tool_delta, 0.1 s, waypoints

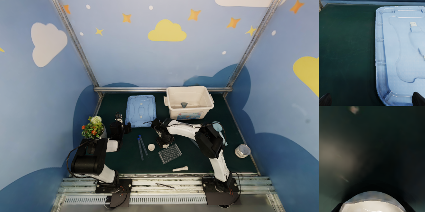R 41 866 369, -1 100 -1, 86 2 50, 64. L -267 814 499, -10 48 87, 99 1 11, 96. Camera 884, 0 77 64, 100 0 0

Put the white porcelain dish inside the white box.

R494490426501501499495 L500500500500500500500
